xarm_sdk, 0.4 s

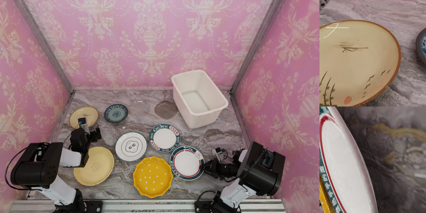R 179 -268 18, 23 78 -58, -21 -54 -81, 20. L 384 343 67, 90 18 -39, 18 -98 -4, 93. Camera -109 -46 883, 62 0 -78, 0 -100 0
right.set_servo_cartesian([178.7, -267.8, 18.3, -125.4, 2.1, -18.0])
right.set_gripper_position(181)
left.set_servo_cartesian([384.1, 343.5, 66.6, -174.7, -67.0, 5.4])
left.set_gripper_position(850)

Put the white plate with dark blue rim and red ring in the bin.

right.set_servo_cartesian([185.2, -268.0, 16.4, -126.0, 0.6, -18.1])
right.set_gripper_position(0)
